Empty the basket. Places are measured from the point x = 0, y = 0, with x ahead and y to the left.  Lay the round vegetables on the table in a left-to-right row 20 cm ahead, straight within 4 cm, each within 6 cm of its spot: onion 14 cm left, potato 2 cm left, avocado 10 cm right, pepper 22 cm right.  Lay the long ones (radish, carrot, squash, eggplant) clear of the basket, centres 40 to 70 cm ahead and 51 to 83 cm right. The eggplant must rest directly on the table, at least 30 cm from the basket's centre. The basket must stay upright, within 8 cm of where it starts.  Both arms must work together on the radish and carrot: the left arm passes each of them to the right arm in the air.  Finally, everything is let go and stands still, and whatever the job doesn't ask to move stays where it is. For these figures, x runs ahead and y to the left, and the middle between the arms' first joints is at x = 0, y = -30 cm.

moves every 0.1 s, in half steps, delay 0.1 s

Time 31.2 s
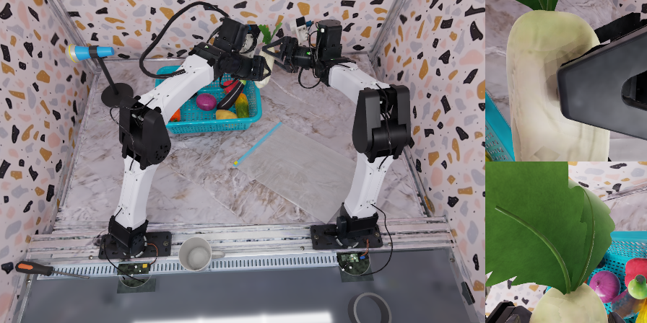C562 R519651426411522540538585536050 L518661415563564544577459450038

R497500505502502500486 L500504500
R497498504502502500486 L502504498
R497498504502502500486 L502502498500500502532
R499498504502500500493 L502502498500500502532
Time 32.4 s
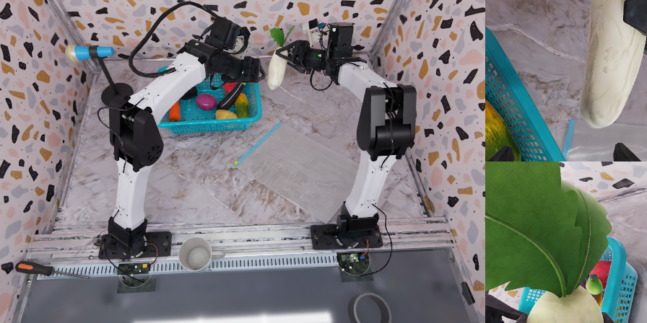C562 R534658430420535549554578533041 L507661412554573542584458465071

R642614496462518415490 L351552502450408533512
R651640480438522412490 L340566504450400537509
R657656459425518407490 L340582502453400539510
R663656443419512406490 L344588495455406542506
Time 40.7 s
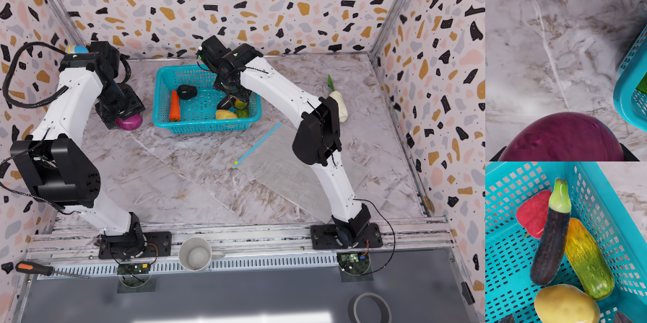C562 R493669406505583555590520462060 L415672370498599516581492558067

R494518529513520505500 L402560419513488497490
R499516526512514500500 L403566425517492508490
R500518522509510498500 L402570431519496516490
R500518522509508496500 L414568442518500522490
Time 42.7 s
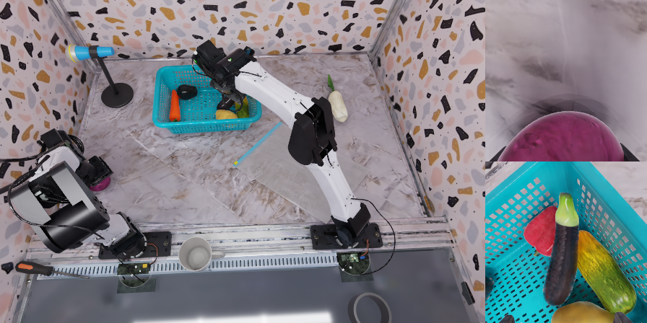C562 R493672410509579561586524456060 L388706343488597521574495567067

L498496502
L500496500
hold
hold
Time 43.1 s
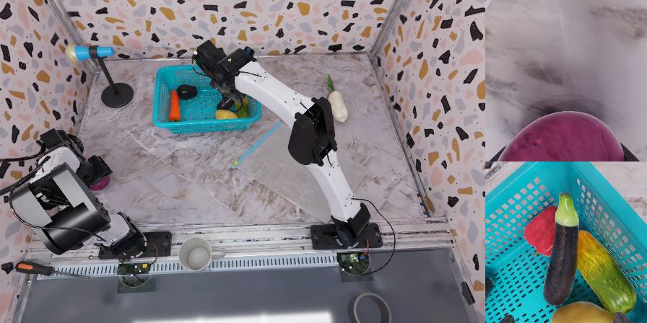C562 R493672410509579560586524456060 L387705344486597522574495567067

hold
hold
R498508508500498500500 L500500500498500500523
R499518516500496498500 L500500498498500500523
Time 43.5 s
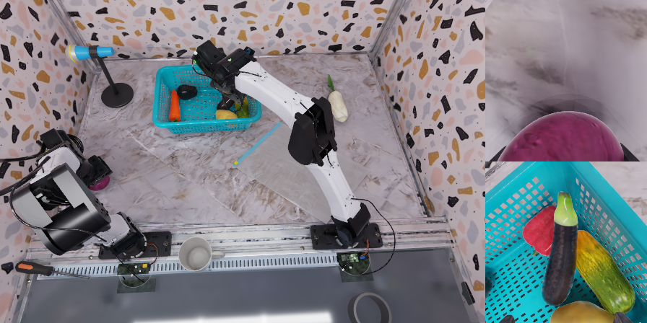C562 R493672410509579560586524456060 L387705344486597522574495567070

R501542535503494495505 L502484498498500500516
R501568553504492493505 L503470496
R507590567504492493500 L503436495
R506598573504494493500 L500406498
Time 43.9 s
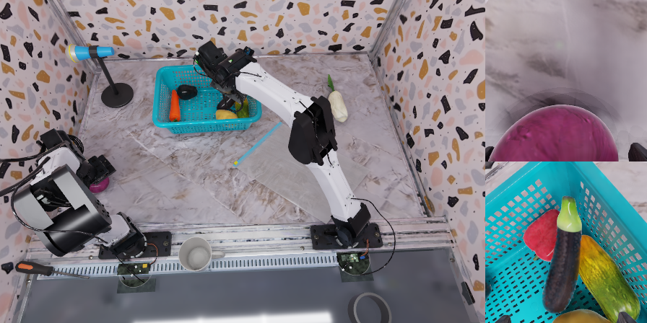C562 R493675413509578561587523458064 L388704342487597521574496567088

R501588564503494495500 L503388496
R497572556502494498500 L509390487
R495556544502494500500 L516418481495502495500
R494546538 L519440479493502493500
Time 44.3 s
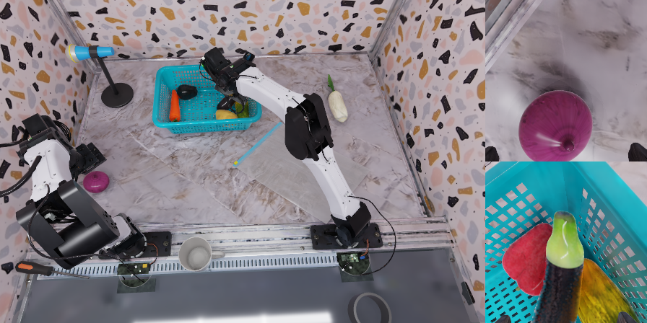C562 R495686421511578562589520458064 L387687344484596525574495567088

R496540532 L516470483493502493500
R494536527 L511482488495502495500
R493526523 L507488495
R494520519 L502488500
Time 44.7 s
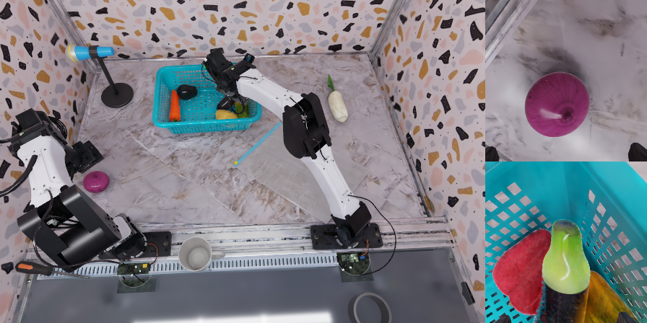C562 R495691424511578562589520459064 L389683341486597521574496567088

R495516515502498500493 L499486504
R495514515502498502493 L499486506
R494514517504498503486 L499488506
R495512515502498502486 L499492504
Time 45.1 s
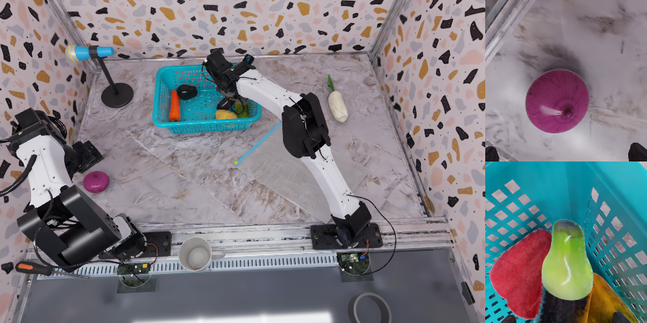C562 R495692425510578562589520459055 L389682341486597521574496567088

R496508511502498500486
R497502505502500500486
R500500502500500500486
R502502498500500500486
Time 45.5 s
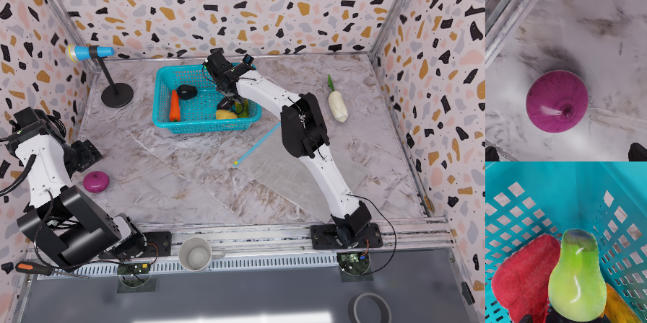C562 R494693427509577563589522460036 L389681341486597521574496567088

R503494496498500498486 L510498510499504496500
R505486495498500498486 L519496518497508493500
R505452497502500502493 L543492539494516489500
R507422497503500505493 L566492556491522482500
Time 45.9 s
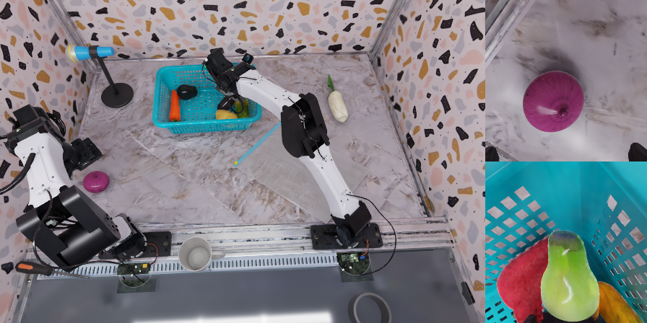C562 R494692427509577563589522461032 L390680344488597522577495564088

R517394495499498514493 L598488579489528475500
R527374495493494523490 L619482589486528471500
R554366486478488540490 L635478599483526472500
R571352480468482557490 L641476600483522472500
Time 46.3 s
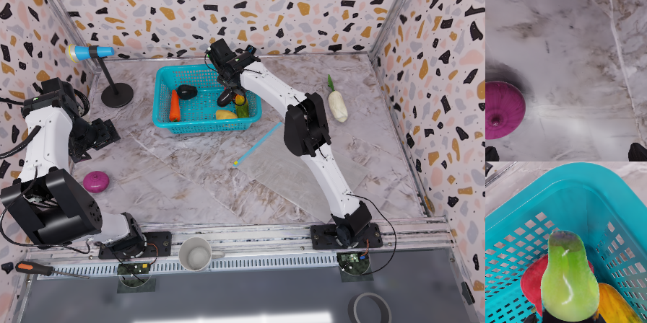C562 R496684428503579561588527461032 L405676358501598520587489549088

R590360469460478567490 L644478597484516476496
R593378462454476574490 L642480594486512479500
R601426455450470574490 L642486592486504479495
R604466450448466575490 L642490594484500478500
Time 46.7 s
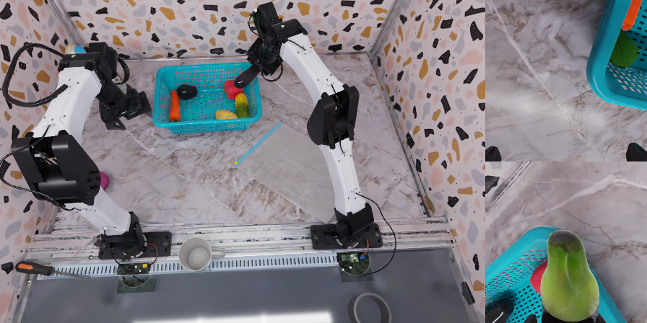C562 R518667432472586543576547455032 L431669380516597516592480534084

R606508448458460557490 L645506591479490471500
R604532450469456541490 L648520585475484464500
R597568456487446512490 L637542567462478456500
R594594468500438492490 L628554553455474450500
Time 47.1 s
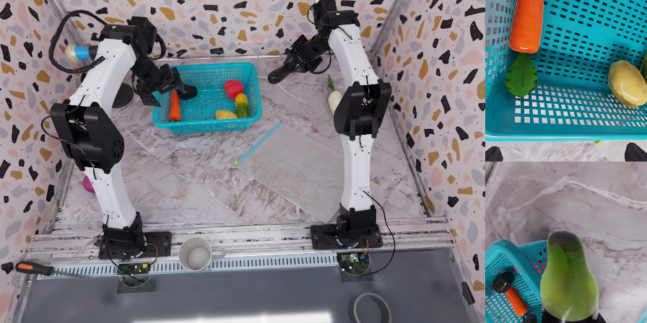C562 R544670431451583526571555455032 L453668398530595512587467536083

R587626475505434476490 L606558530451474451500
R588640481508434469490 L589556514450474455500
R565626483506446473490 L566540499458480465500
R547602489509458477490 L550526494467486473500
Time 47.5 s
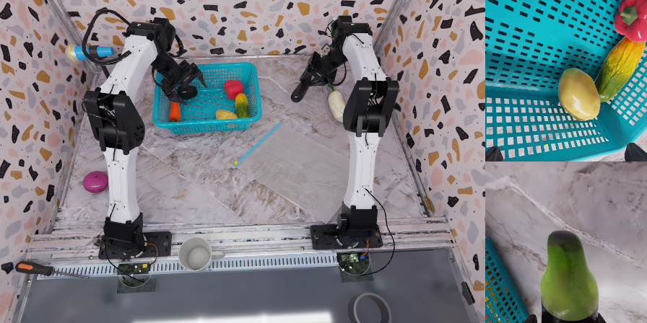C562 R556687429455588515585547476032 L465676406547588502576458550083

R519574496509472487490 L535516487475492481500
R504558493506482493490 L525512487482494488500
R497542495502490498490 L519516486483496492500
R493530494500494500490 L515518487485498495500
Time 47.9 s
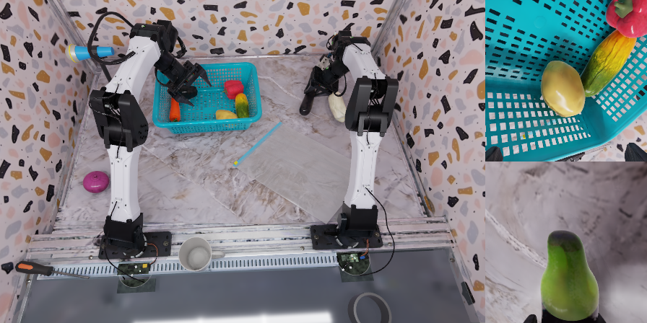C562 R561699429460591513590541489032 L468676406554584499570456556083

R493518493 L513520488486500497500
R492516488 L513520488486500497500
R491518482494498501490 L510520490488500498500
R491516482494498501490 L508514491492500498500
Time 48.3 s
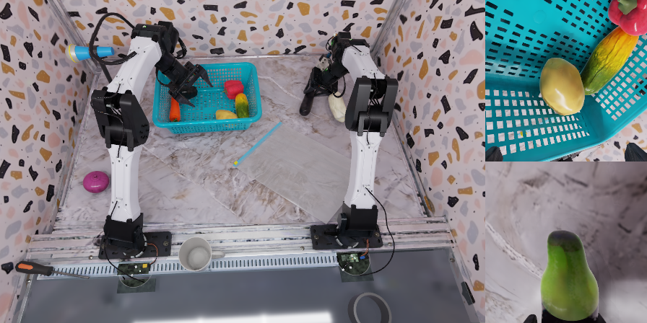C562 R562701430461591515591541491032 L470678405556583495569457559083

R492516480491498502490 L503506495
R491508482493498503490 L501504496
R491506484493498503490 L499504496
R491504486495498503490 L498504498
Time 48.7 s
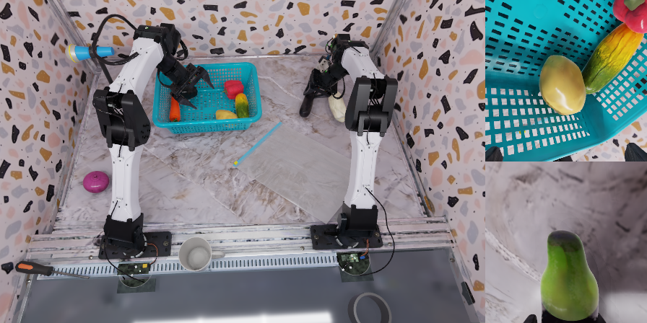C562 R562702429461591514591541491032 L470678405556582494568457559083

R494498491
R495496493
R496492497
R496492497
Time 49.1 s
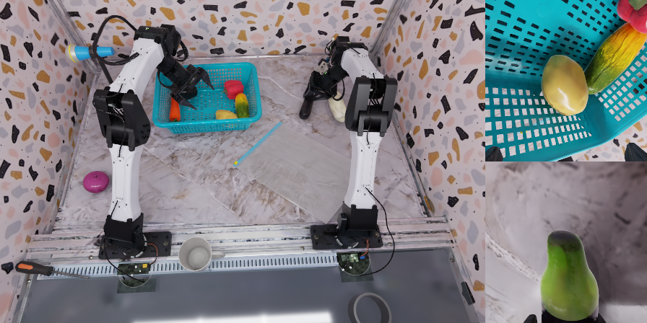C562 R562704428460591512591541490032 L470679405556582494568458559083

R496492497
R496492497
R498492498
R500492500
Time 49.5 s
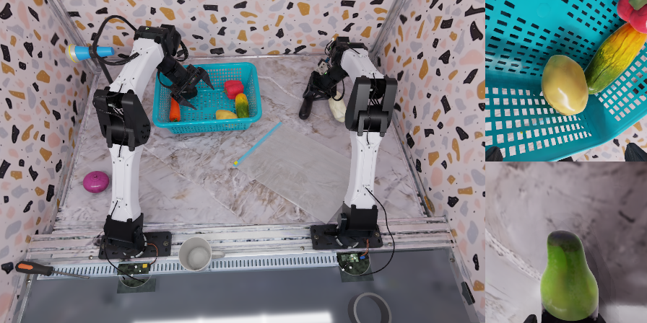C562 R561704428459591512590542490032 L470679405556582494568458559083

R500492500
R502492500
R502492502
R502492502
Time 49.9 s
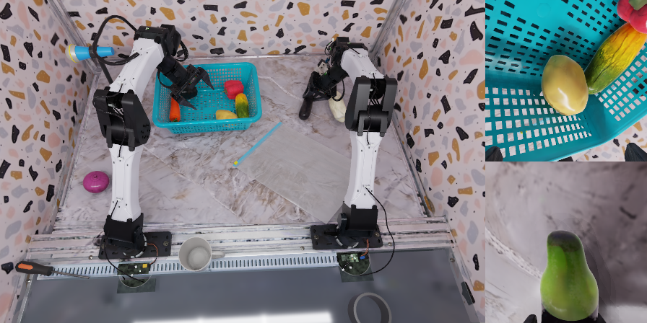C562 R561704428459591511590542490032 L470679405556582494568458560083

R499492504
R500492502502500498524 L508506502500500502500
R502492502502500498524 L516512503497500504500
R506478501502500498516 L534534505493502507493
R508470500 L550556506490504510493
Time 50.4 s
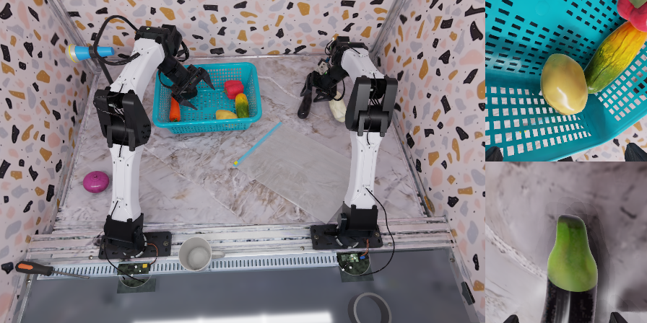C562 R561703428459591512590542490054 L472679405556582493569458559082

R515442499 L555578501487504512500
R518414502506500499500 L555588493487502514500
R522390504514500501500 L540574494491500513500
R526388495516500501500 L527564499494498509500
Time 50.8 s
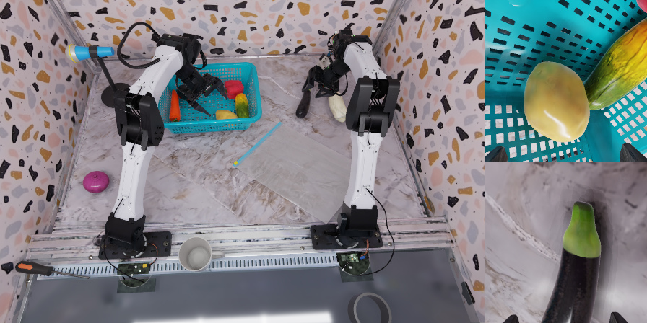C562 R562695427459591512590542492054 L482689403553584486572464559077

R520408494514500501500 L516556503496496507500
R513428498514500501500 L512554502496496507500
R506462501508500502500 L508550502496496507500
R503486505 L512544500498498508500
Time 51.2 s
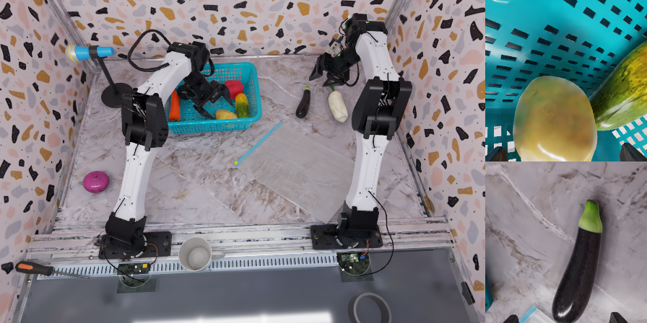C562 R564680426459589519590542495054 L485695403552584484572467561077

R503498507 L510542500498498508500
R504498509 L508542500499498506500
R504498509 L502536500499498506500
R504498511 L498528502499498506500
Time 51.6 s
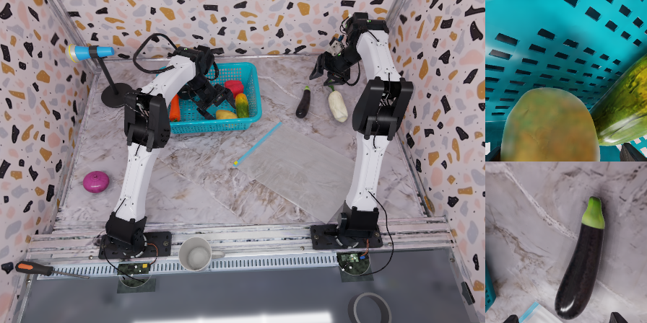C562 R564679425459589519590543495054 L488699402551584484573468561077

R504500511 L497518504
R504504509 L495516503
R501510504 L496516501
R502516502 L496516501
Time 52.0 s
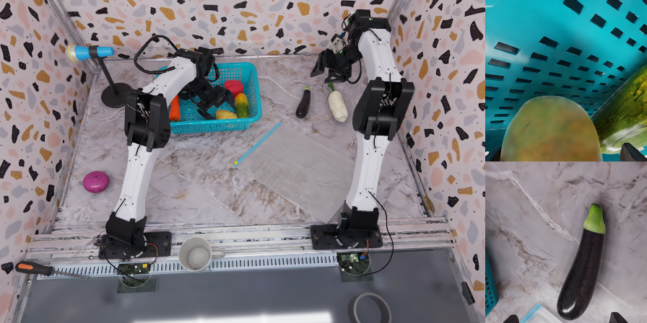C562 R565677427459589522590543496054 L488700402551584484572468561077

R500516502 L496516499497500505493
R500516502 L498514498497500504493
R500514502 L498510498498500502486
R500510500 L500500500500500500486
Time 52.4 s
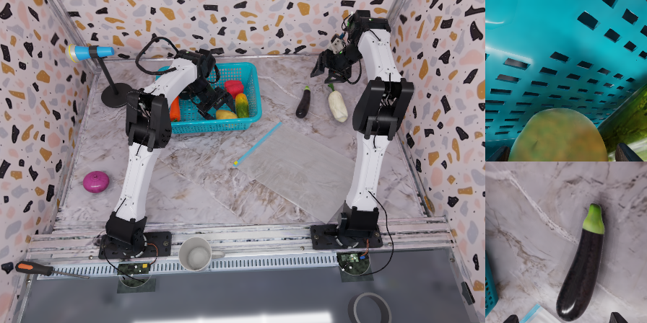C562 R565678427459589521590543495055 L487702402549585483573470562068

L500486500502500500486
L500478500502500500486
L500450502502500498486
L500422502505500497486
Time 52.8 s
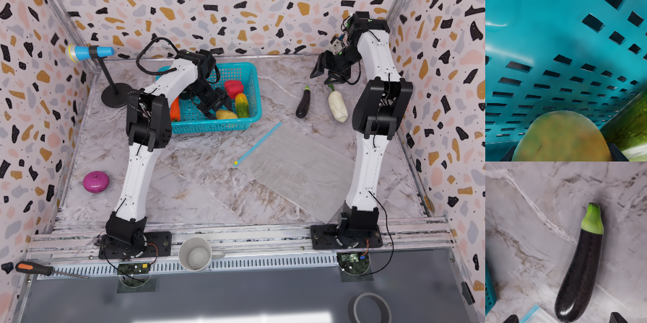C562 R565679427459589520590543495055 L487701402549586483573471562055

L489394506507500493486
L475384501507498493493
L445374497512498490493
L419370496517496487493
